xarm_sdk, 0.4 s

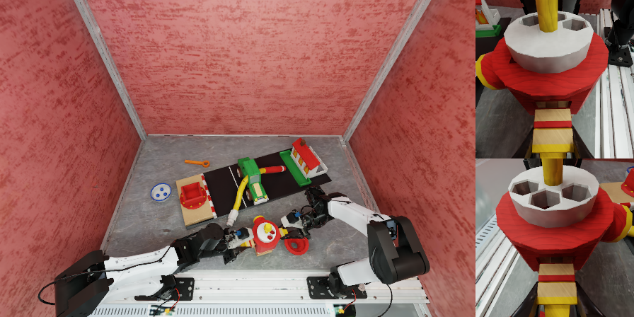R 163 -116 96, -23 85 -48, 97 26 -2, 31. L 125 16 100, 24 -85 -48, -96 -27 -1, 31. Camera -119 58 886, 63 -1 -78, -1 -100 1
right.set_servo_cartesian([162.6, -116.0, 95.9, -177.9, -61.3, 103.1])
right.set_gripper_position(280)
left.set_servo_cartesian([125.2, 15.9, 99.6, -179.2, -61.6, -75.1])
left.set_gripper_position(281)

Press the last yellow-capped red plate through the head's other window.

right.set_servo_cartesian([161.5, -110.3, 96.1, -177.8, -61.3, 104.6])
right.set_gripper_position(0)
left.set_servo_cartesian([128.1, 10.2, 98.3, -179.6, -60.6, -74.8])
left.set_gripper_position(0)
